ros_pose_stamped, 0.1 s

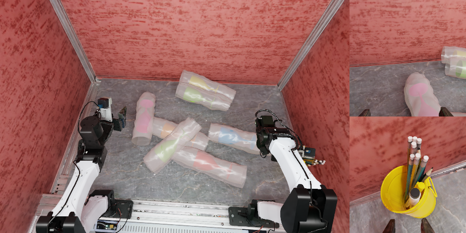R 223 -443 182, 6 -84 -54, -91 18 -37, 27. L 353 287 251, 97 -15 -20, -15 -99 2, 68. Camera -108 20 941, 53 3 -85, 6 -100 0
right_pose: {position: {x: 0.2226, y: -0.4427, z: 0.1822}, orientation: {x: 0.490, y: -0.728, z: 0.415, w: 0.241}}
right_gripper: {position: 0.0268}
left_pose: {position: {x: 0.3530, y: 0.2870, z: 0.2513}, orientation: {x: 0.772, y: -0.051, z: 0.631, w: 0.056}}
left_gripper: {position: 0.0678}

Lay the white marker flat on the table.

right_pose: {position: {x: 0.2176, y: -0.4420, z: 0.1730}, orientation: {x: 0.479, y: -0.734, z: 0.416, w: 0.242}}
right_gripper: {position: 0.0272}
left_pose: {position: {x: 0.3530, y: 0.2870, z: 0.2514}, orientation: {x: 0.771, y: -0.051, z: 0.632, w: 0.056}}
left_gripper: {position: 0.0668}
